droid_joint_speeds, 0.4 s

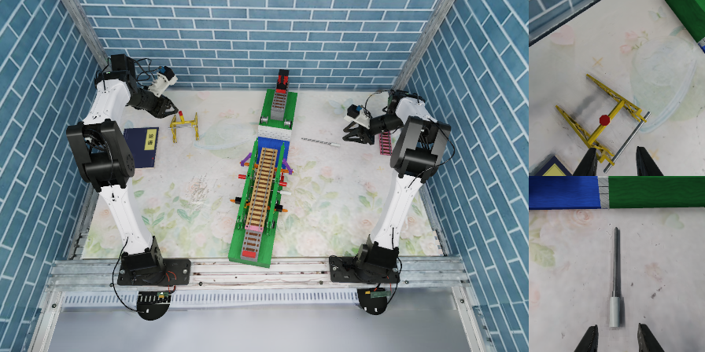R joints -17 133 106 -65 -47 -95, 461 -310 77, 19 71 -67, 97 -24 3, 32. L joints 10 122 108 -53 32 42, 505 298 158, 42 -47 -78, -66 -75 9, 33. Camera -171 13 890, 49 -3 -87, -1 -100 2

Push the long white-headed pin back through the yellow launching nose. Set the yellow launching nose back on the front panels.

[-0.01, 0.08, 0.03, 0.03, -0.03, 0.01, 0.65, -0.06, 0.02, 0.00, 0.04, -0.05, -0.10, 0.65]
